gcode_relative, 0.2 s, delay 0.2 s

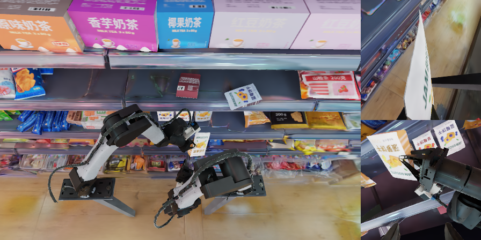R 90 -111 256, 90 -7 -42, 25 89 38, 49. L 225 -140 137, 4 -71 -70, -82 -43 39, 20. Camera -181 -45 1111, 49 -3 -87, -2 -100 2

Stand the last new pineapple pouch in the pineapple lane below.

T1 G91 G1 X6.3 Y-4.2 Z9.9 A12.9 B0.5 C-2.5 S41.6
T2 G91 G1 X22.1 Y-2.5 Z-23.4 A-5.0 B-11.3 C-4.6 S8.8
